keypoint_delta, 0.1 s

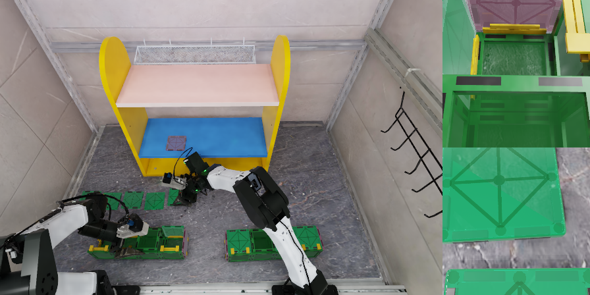R -182 867 474, -70 71 -2, 1 3 100, 70. L -260 809 282, 75 66 0, 0 0 -100, 81. Camera 888, -1 77 64, 100 1 0

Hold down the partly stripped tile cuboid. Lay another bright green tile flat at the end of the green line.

R496505497501501509498499486 L500500500500500512500500488
